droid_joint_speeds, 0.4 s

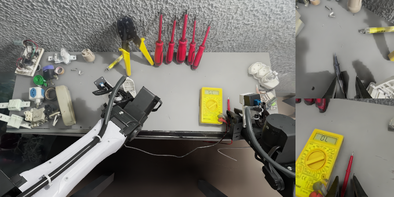R joints 12 94 32 17 -3 -3, 369 -219 34, 69 21 -70, 28 -96 -1, 21. L joints -34 117 70 -30 -43 -71, 392 183 32, 53 47 -71, 67 -74 1, 29. Camera 259 38 622, 23 5 -97, 7 -100 -3

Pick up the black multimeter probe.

[0.01, 0.12, -0.01, 0.12, 0.02, 0.00, 0.79, 0.02, 0.05, -0.03, 0.10, 0.01, 0.02, 0.69]
